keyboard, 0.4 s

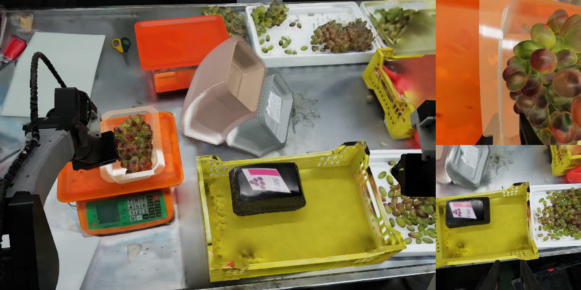R 352 511 285, 0 85 53, 100 -1 1, 24. L -220 715 420, 18 91 37, 95 -26 19, 24. Camera 878, 4 84 54, 100 -5 0

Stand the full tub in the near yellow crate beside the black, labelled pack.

L> x1
